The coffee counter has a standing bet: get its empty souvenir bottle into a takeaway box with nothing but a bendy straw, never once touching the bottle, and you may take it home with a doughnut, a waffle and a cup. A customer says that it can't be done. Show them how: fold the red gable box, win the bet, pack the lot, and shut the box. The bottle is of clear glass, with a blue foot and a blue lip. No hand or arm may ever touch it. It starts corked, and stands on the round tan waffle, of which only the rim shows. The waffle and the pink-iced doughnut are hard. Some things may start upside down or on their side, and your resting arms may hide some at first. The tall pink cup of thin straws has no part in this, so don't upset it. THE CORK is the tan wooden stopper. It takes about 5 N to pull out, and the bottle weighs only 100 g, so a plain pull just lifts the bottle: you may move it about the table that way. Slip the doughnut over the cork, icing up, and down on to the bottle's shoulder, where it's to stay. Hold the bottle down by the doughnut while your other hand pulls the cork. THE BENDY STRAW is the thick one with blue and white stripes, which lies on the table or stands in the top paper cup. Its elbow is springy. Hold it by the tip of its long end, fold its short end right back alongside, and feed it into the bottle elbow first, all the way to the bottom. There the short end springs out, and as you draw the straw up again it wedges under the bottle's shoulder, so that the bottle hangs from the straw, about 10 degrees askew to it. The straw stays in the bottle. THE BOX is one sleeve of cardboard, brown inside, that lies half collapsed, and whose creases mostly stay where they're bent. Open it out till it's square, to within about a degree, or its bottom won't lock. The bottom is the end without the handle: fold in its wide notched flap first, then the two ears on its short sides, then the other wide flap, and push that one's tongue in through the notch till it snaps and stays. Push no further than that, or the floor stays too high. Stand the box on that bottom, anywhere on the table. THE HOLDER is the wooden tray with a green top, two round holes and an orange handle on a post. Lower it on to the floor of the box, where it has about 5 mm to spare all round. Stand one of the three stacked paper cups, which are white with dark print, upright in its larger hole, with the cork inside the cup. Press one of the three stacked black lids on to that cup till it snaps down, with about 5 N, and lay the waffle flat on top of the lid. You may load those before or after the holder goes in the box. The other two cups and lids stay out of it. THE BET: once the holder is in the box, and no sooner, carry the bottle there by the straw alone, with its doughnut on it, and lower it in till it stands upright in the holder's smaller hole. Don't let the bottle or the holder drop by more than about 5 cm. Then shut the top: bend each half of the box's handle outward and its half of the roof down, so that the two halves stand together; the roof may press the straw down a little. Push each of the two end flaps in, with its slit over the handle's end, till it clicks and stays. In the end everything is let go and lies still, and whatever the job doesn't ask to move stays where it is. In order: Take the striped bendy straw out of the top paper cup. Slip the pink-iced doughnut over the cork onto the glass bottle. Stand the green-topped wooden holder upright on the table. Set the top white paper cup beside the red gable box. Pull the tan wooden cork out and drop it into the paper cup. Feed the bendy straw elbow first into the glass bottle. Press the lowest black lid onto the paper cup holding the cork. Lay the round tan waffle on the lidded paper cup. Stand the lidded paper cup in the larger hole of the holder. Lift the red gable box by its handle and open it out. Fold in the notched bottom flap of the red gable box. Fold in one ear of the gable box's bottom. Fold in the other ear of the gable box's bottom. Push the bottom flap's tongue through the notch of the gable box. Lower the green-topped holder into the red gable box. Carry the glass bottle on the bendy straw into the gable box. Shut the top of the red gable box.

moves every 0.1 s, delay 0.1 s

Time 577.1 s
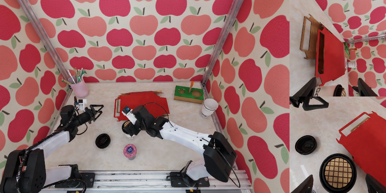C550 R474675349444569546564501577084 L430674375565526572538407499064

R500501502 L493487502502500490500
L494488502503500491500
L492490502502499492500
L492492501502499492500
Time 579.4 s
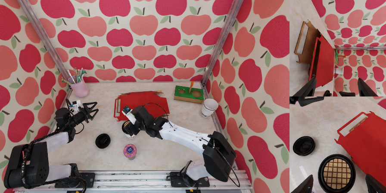C550 R474675349445569547566500576084 L424671377563514577518402504064

L501497499
L501497500
L500497500
L500498500
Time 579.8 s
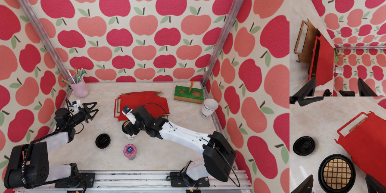C550 R474675349445569547566500576084 L424670377564514576518402503064

L500498500
L500498501
L500498501
L500498500
L500498500
R498507500 L500498501
R496513501 L500498500
R495520501 L500498500
R494521502 L500498501
R493518503 L500498500
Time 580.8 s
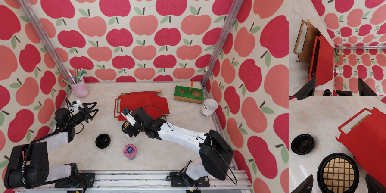C550 R473681349446570546565500576084 L424670377564514576518402503064

R492515504 L500498501
R494508504 L500498500
R496502504 L500498500
R499503501500501500495 L500498500
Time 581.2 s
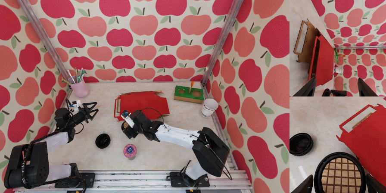C550 R471685349445569547565500576084 L424670377564514576518402503064

R501504500499501499495 L500498501
R501504499499500499490 L500498500
R502503500499500499490 L500498500
R502503500499500499490 L500498500
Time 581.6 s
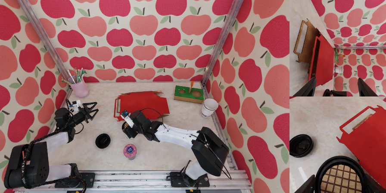C550 R470685350444568548565500576074 L424670377564514576518402503064

R503504499499500498490 L500498501
R504486499500501500490 L500498500
R504468499501501501495 L500498501
R514454499500502501495
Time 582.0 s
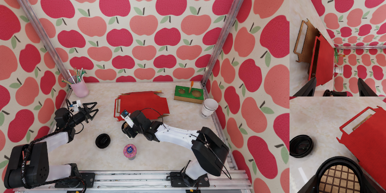C550 R470685350444568548565500576071 L424670377564514576518402503064

R522441500499504501495
R540439505496509500505
R555448508493512497500
R559464508491513495500
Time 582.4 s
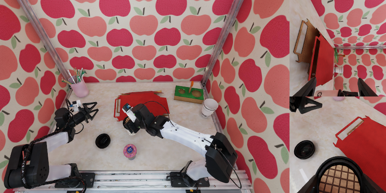C550 R476669351446567551569501572071 L424670377564514576518402503064

R554475504490511495500
R548480501490508495500
R533485498492505497500
R532484502494505498500
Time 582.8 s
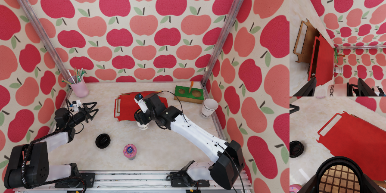C550 R492661357457573553579502561071 L424670377564513576518402502064

R534485506495505498500
R539483512496506498500
R541484517497507497500
R538488517497506497500
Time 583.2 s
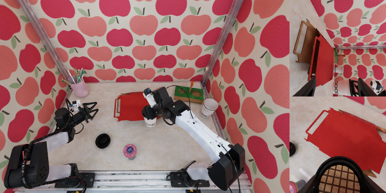C550 R503658362464576554585503553071 L424670377564513576518402502064

R536493518496506497500
R525496511496503498500
R525494511497503498500
R528491513498503499500
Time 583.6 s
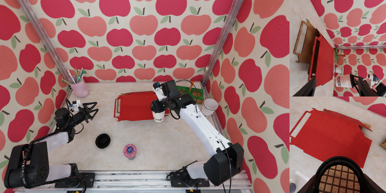C550 R514657369472579555590502544071 L424670377564513576518402502064

R534488518499505499500
R527489514500503499500
R525490512500502499500
R527491513500503499500
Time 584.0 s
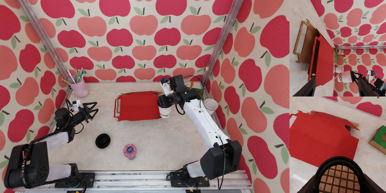C550 R524656376478579557593500537071 L424670377564513576518402502064

R533489518500504500500
R527490514500503500500
R526491513500502500500
R527491513500502500500
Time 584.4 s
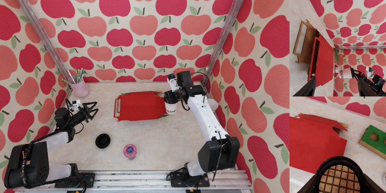C550 R534655382483579559596499530071 L424670377564513576518402502064

R532490517501504500500
R527491513501503500500
R526491513501503500500
R527489515502502501500
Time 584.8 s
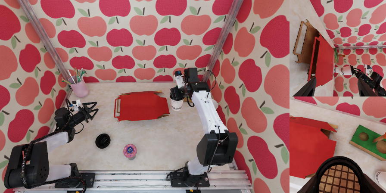C550 R543654388488579560597497523071 L424670377564513576518402502064

R533488519503503501500
R527490513502503501500
R526491514503502501500
R527489516504502501500
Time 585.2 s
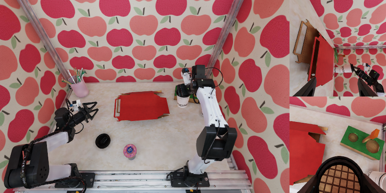C550 R554654393492579561599497516071 L424670377564513576518402502064

R533487521506503501500
R528487517505503500500
R527487518506502500500
R528486520507502500500
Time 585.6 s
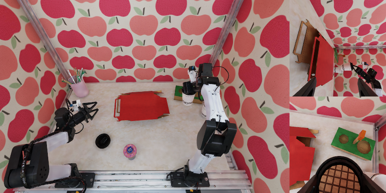C550 R564655398496578562599497510071 L424670377564513576518402502064

R535486524508503500500
R529487519507502500500
R529487519508502501500
R529486521508502501500
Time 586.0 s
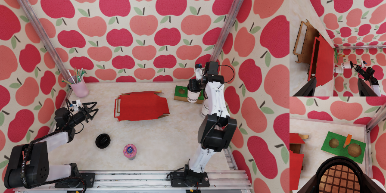C550 R574655404500576565600496504071 L424670377564513576518402502064

R535484525510503501500
R528485521509502500500
R527488521509502500500
R527487525510502501500
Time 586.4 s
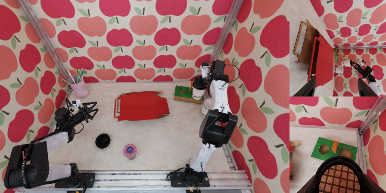C550 R584655410503573568600497499071 L424670377564513576518402502064

R533486531512503501500
R526487524510502501500
R516499519507502502500
R505506517505501502500
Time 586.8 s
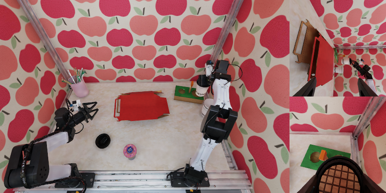C550 R592657417506570572600497494071 L424670377564513576518402502064

R502510517504500502500
R501513515503500502500
R498516511501500502500
R497513509
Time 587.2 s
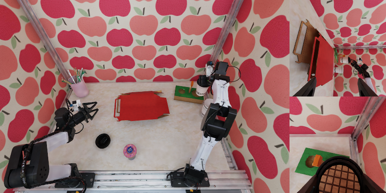C550 R594662421507568573600498493071 L424670377564513576518402502064

R497509508501500501500
R499506507
R500506506
R500507505500500501500
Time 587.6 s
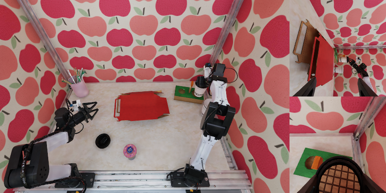C550 R593666423506569572600499493071 L424670377564513576518402502064

R500508505
R499508505
R499504504
R500501503
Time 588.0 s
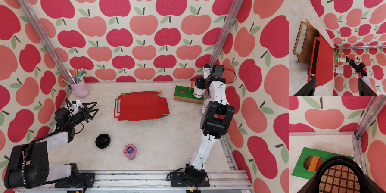C550 R593669424505570572600500493071 L424670377564513576518402502064

R500499502
hold
hold
hold
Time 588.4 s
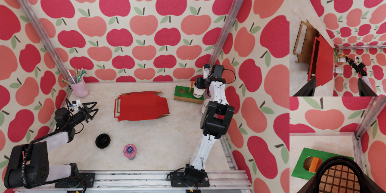C550 R593669424505569572600500493071 L424670377564513576518402502064

R502502507499502502500
R504505513498503503500
R504509515497503503500
R503510511497503503500
R501513502497502502500
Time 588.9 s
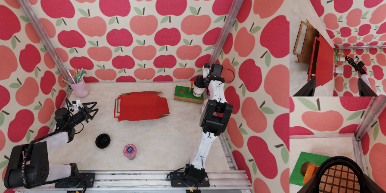C550 R594671429506569572600501491071 L424670377564513576518402502064

R500513499497501502500
R500509498
R500507499
R500508499
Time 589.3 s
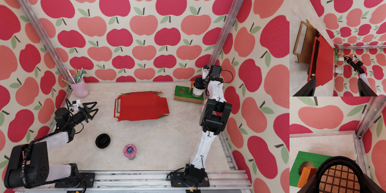C550 R594675429505571570599503490071 L424670377564513576518402502064

R500508500
R500510500
R500510500
R501507500
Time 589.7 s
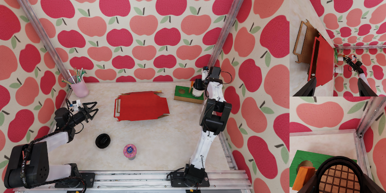C550 R594678429505571570599503490071 L424670377564513576518402502064

R500505500
R500504499
R500504499
R500504498
